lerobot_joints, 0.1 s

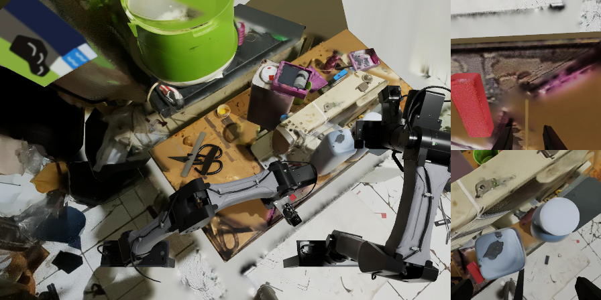R joints -13 75 100 -84 -5 -11, 277 -354 313, 51 0 -86, -1 -100 0, 92. L joints -69 134 116 -67 -2 77, 174 -130 35, 6 -5 -100, -55 83 -8, 30. Camera -74 31 1054, 38 -1 -93, 0 -100 1
{"right_j1.pos": -12.8, "right_j2.pos": 75.4, "right_j3.pos": 100.0, "right_j4.pos": -83.6, "right_j5.pos": -5.4, "right_j6.pos": -10.6, "right_grip.pos": 100, "left_j1.pos": -69.3, "left_j2.pos": 134.2, "left_j3.pos": 116.0, "left_j4.pos": -67.1, "left_j5.pos": -1.6, "left_j6.pos": 77.1, "left_grip.pos": 32}

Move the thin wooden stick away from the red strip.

{"right_j1.pos": -12.8, "right_j2.pos": 75.4, "right_j3.pos": 100.0, "right_j4.pos": -83.6, "right_j5.pos": -5.4, "right_j6.pos": -10.6, "right_grip.pos": 100, "left_j1.pos": -69.4, "left_j2.pos": 139.1, "left_j3.pos": 123.2, "left_j4.pos": -72.7, "left_j5.pos": 0.0, "left_j6.pos": 79.6, "left_grip.pos": 32}
